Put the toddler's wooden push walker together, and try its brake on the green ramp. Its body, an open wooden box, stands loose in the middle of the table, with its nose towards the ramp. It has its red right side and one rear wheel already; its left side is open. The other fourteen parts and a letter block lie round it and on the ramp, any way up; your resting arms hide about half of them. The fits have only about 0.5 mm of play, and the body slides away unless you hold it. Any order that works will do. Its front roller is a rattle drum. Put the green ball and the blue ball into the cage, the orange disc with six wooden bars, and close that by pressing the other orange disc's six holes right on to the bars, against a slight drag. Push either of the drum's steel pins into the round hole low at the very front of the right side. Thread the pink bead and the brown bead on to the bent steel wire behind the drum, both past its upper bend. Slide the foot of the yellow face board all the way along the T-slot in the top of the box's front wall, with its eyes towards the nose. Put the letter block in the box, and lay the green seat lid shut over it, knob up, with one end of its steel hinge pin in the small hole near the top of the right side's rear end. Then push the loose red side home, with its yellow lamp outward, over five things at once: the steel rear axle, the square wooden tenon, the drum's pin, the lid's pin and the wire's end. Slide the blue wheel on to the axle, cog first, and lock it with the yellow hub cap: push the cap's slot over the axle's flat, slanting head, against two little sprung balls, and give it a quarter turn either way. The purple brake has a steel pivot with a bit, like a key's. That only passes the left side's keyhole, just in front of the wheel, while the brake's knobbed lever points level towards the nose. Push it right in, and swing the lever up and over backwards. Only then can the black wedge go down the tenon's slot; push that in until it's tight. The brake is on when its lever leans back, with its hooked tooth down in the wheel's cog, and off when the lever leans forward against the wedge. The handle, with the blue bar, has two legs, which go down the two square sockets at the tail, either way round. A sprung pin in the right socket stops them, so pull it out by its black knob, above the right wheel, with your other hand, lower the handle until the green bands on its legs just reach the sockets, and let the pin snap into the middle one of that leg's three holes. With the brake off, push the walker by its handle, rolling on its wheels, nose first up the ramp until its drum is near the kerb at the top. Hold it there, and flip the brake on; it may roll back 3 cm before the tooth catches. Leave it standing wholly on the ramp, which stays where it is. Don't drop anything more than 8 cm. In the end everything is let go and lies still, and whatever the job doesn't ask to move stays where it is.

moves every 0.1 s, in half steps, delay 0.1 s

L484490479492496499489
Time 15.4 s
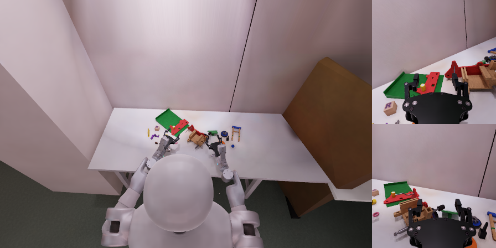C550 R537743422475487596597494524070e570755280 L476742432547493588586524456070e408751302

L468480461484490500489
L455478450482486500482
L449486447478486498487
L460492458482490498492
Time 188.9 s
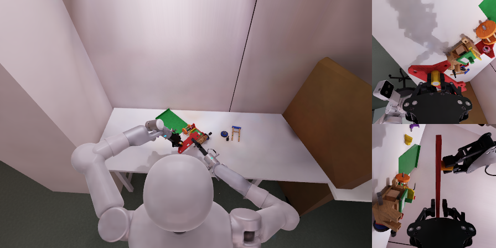C550 R505737412442500581474405482016e602726306 L488741407549586512513479597018e399670345

hold
hold
R509500487
R518500476
R522502474
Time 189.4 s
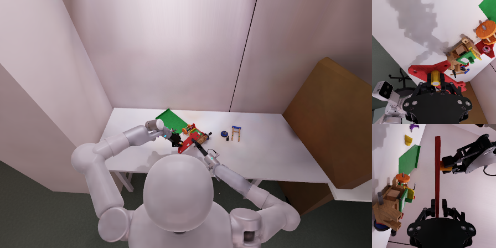C550 R505737411442500581474405482015e603726305 L488741407549586512513479597018e399670345

R514502483
R513502487
R513502489
R513502489
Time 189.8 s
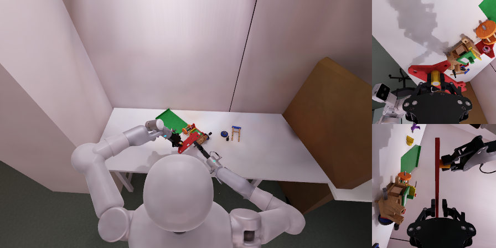C550 R508737407442500581474405482015e606724301 L488741407549586512513479597018e399670345

R511500487
R511500487
R511502487
R509502493
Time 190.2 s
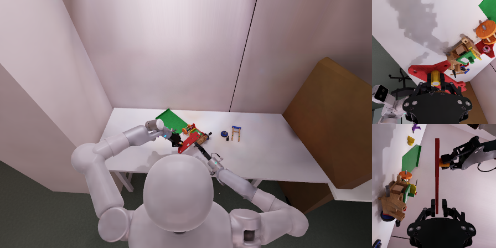C550 R510737404442500581474405482015e607722299 L488741407549586512513479597018e399670345

R506502497
hold
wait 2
R506504503493502509500 L498490498496490498490
R509506509483502516500 L498480496491480495490
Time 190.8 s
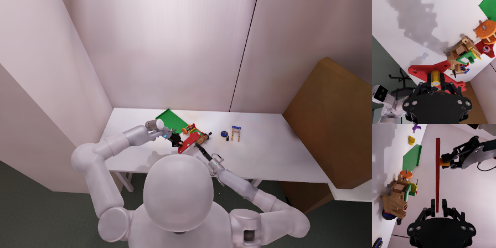C550 R511738404442500582475405483015e608722298 L488741407549586512511480597018e399670344

R511510513478502522500 L496470496489472491490
R514510515476502526500 L494468497485470489490
R514514515474502527506 L492468497485470487490
R516514517474502527506 L492470497485468487490
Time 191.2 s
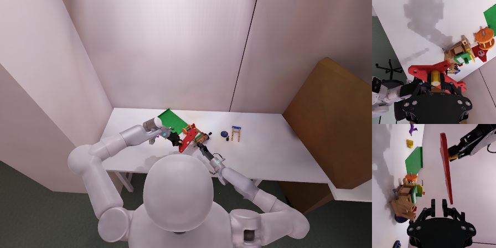C550 R513739406443504582492400499016e608723298 L487735406552584513491490599018e396670343

R516512517476502526506 L492474497483468488490
R516512517474504527500 L494474497483468488490
R516514517474504527500 L494476497483468488490
R516514517474502527500 L494478497483470488490
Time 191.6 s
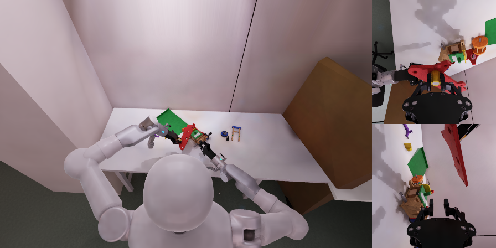C550 R517742410444508582512402518022e607724297 L486729405557581516467504594018e392672340

R518516518474502527505 L492482497481470488490
R518512518474502527505 L492482499481470488490
R516514519474502527505 L494484499481470488490e489492489
R516514519476502526500 L494484499481470488490e489484487
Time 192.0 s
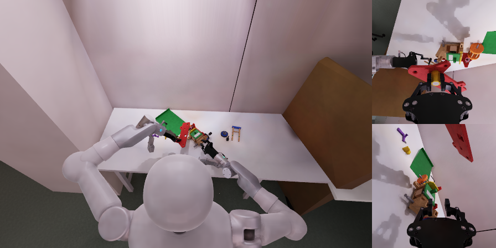C550 R520745413443512581532412536027e607725297 L486724404560578518448521583018e389675339

R516514519474502527500 L488482503483472490490
R518514518474504527500 L490484503483472488490
R518512518476504526505 L492488503481470488490
R516514517474502527505 L492486503481470488490e491482487
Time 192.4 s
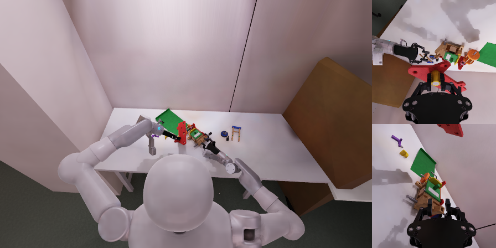C550 R524748417442516580549428550029e605726298 L485721404564574520435538566018e387673336

R516514519474502527500 L492488503481472488490e491480487
R516512519476502526500 L490488505481472488490
R516510519477502528500 L490492505481472488490
R516510521475502529500 L492494505479472486490
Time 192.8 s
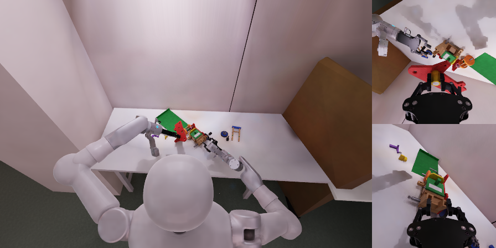C550 R527751420439519577562450561033e604728299 L484718405567571522428554544018e385670334

R516510519474504527500 L492494505479474486490
R516510519474504527500 L492496505479474486490
R514510517474502527500 L492496505479474486490
R516510519476502526500 L492498505479474486490
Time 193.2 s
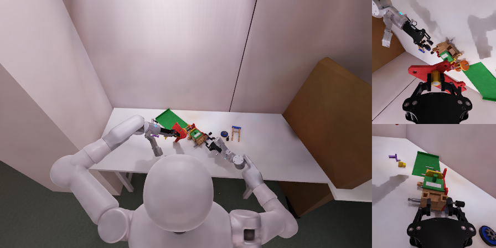C550 R530753423436521574571476567033e602730300 L484716406570567524429567521018e383670332

R514506517480502522500e483516508 L493500507479474486490
R509506513484502518500 L494502505477474486490
R503502506491502511500 L494504505477474486490
R500504502 L495506507476474484490
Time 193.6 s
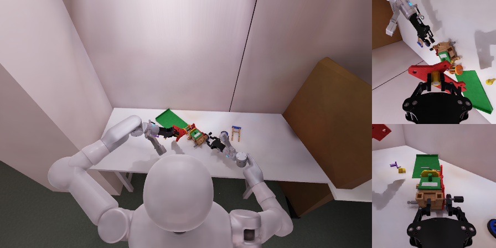C550 R532755426434521573573496568033e599732302 L483715407573563527435576495018e381671330

L495508507476476484490
L494512505476476484490
L495512507474476484490
L495514507474476484490
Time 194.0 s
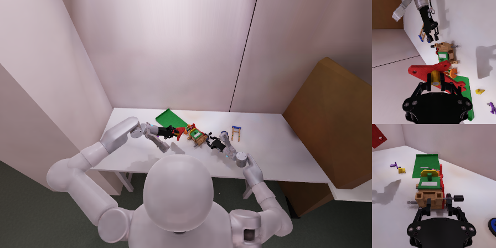C550 R532755426434521572574497568033e599732302 L483715408575559530448581471018e380672329

L495514509476476484490
L495514507474478482490
L497516506474478482490
L495516511474478482490
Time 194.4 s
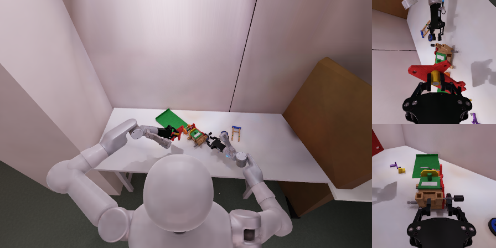C550 R532755426434521572574497568033e599732302 L482717410577555533465579449018e379674329

L497516510474478482490
L497518512474478482490
L497518510476478480490e496528498
L495520513476478480490e494530499
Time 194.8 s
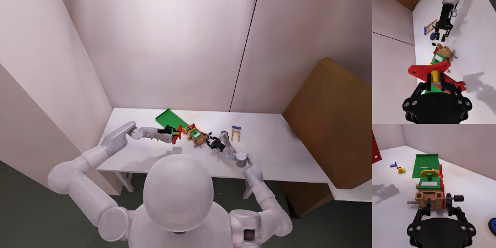C550 R532755426434521572574497568033e599732302 L482719412579550535485571431018e379677329

L497524510472480481490
L497526510472482483490
L497526514474480482490
L499526512474480480490
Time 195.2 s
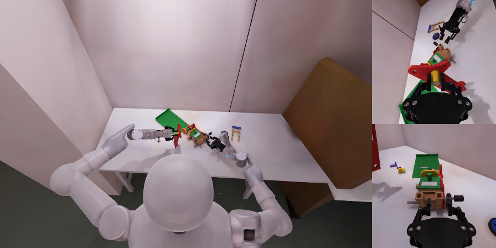C550 R532755426434521572574497568033e599732302 L482723414580546538506557418018e378682329

L499528512474482480490
L499530514474482480490
L499532514474482480490
L499532512472482479490
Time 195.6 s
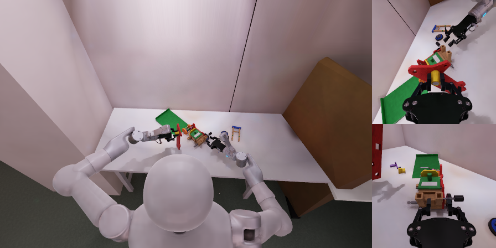C550 R532755426434521572574497568033e599732302 L482727417582541541525539411018e379685330

L499534514472484479490
L499536514472484481490
L502538516472484479490
L502538516474484478490
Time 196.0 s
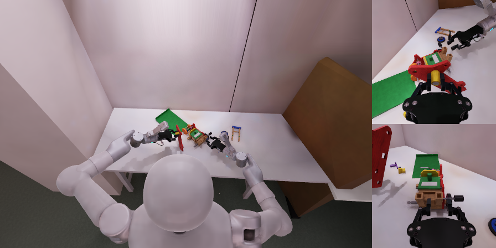C550 R532755426434521572574497568033e599732302 L482732420583536543540515410018e380690331

L502540516474484478490
L501540514472486479490
L502542516472486479490
L502542516474486478490
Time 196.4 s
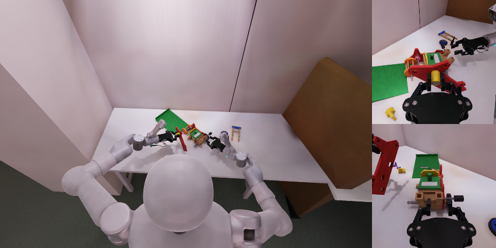C550 R532755426434521572574497568033e599732302 L482739424583531546551490414018e382695333

L504544516474488476490e515544505
L504544516472488477490e517544504
L504550516470488477490
L504550516472488477490
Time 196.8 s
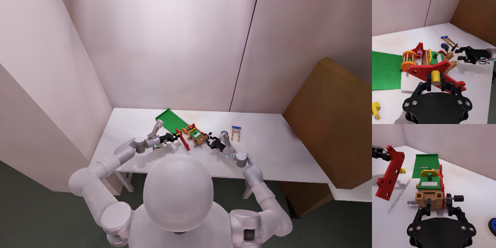C550 R532755426434521572574497568033e599732302 L483746428584526548555465424018e385703334

L504550516472488477490
L504550516474490478490
L503534508485494487490
L503530508487496489490
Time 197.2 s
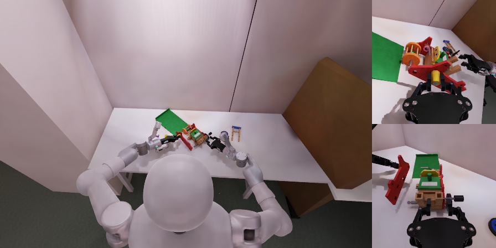C550 R532755426434521572574497568033e599732302 L483755431583522551553444436018e390709336

L503526510485494485490
L503530508485494487490
L504524504489498491490
L505518506493498495490
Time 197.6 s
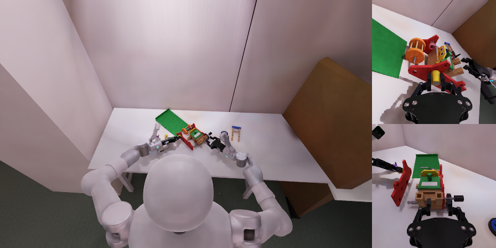C550 R532755426434521572574497568033e599732302 L484759433583519552550434444018e393713337

L507514507496498496490
L507514505496498496490
L509514505496500496490
L509514505496500496490
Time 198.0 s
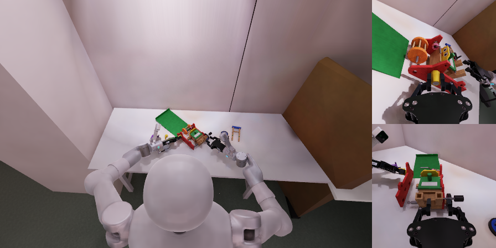C550 R532755426434521572574497568033e599732302 L485761435583519552549431447018e395715338

L507510505
L502506500
hold
hold
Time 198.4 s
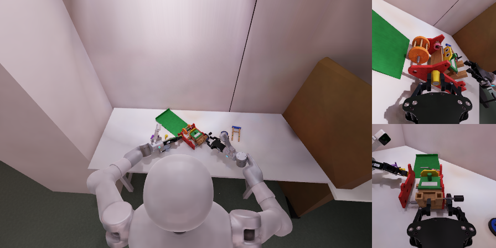C550 R532755426434521572574497568033e598732302 L486763436583518552548429448018e397716338

hold
R491504511
R484506520
R482506520
R488504517
R489504513
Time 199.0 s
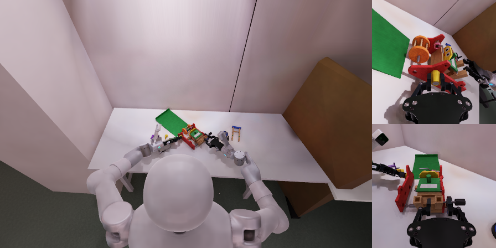C550 R530756429434521573574497567033e596733305 L486763436583518552548429448018e397716338

R489504511502500500500
R491504509
R493502509
R491502511
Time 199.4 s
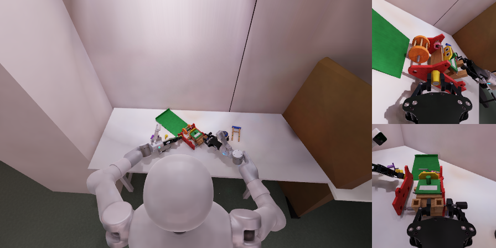C550 R528757431434521573574497568033e594734307 L486763436583518552548429448018e397716338

R495500507500500500475
R498500502500498500475
R500500500500500500484
R500500500500500500491
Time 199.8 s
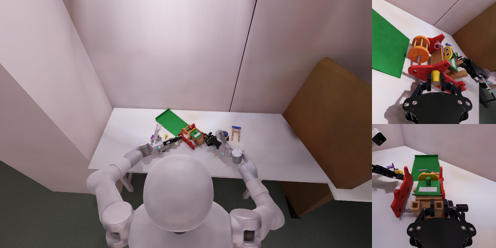C550 R527757432434521572573497568018e593734308 L486763436583518552548429448018e397716338

R500500500500500500491
R500500500500500500491
hold
R502500502496500502490
R502498504494500505490
R502498504
hold
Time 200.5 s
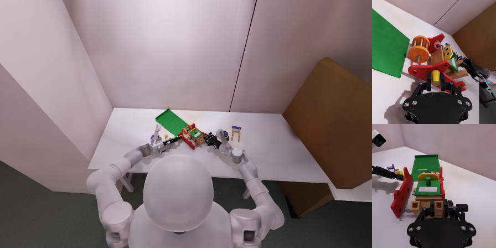C550 R527757433434521572573499568018e593734309 L486763436583518552548429448018e397716338

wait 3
L502500502
L504500504
L504498504
hold
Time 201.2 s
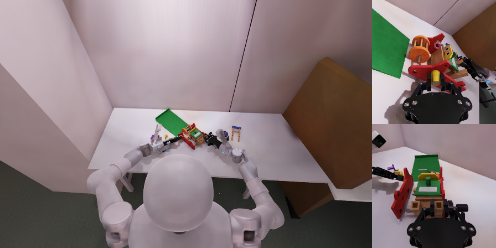C550 R527757433434521572573500568018e593734309 L486763436583518552548429448018e398716338

L505498506
L511498511
L513498513
L514496515
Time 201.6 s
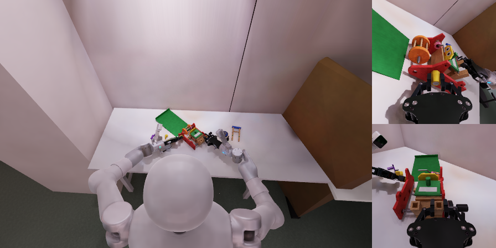C550 R527757433434521572573500568018e593734309 L487763437583519552548429448018e399716339

L514496515
R496500498 L515496515
R496500496 L515496515
R496500496 L517496514
